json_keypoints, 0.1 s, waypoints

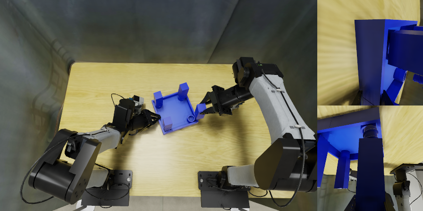R 250 -132 155, -12 64 -76, -99 -16 2, 29. L 250 37 23, 33 -74 -58, 20 -55 81, 23. Camera 39 25 781, 33 1 -94, 1 -100 0
{"right": {"points": [263.8, -208.3, 246.3, 273.7, -127.8, 154.6, 225.5, -135.4, 155.7]}, "left": {"points": [209.8, 125.8, 92.6, 254.0, 24.8, 40.5, 245.4, 48.3, 5.5]}}

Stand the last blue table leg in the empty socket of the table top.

{"right": {"points": [262.4, -203.4, 240.1, 257.8, -121.9, 151.6, 238.1, -125.5, 151.5]}, "left": {"points": [204.1, 128.7, 84.5, 248.0, 31.6, 26.1, 239.2, 53.3, -4.1]}}
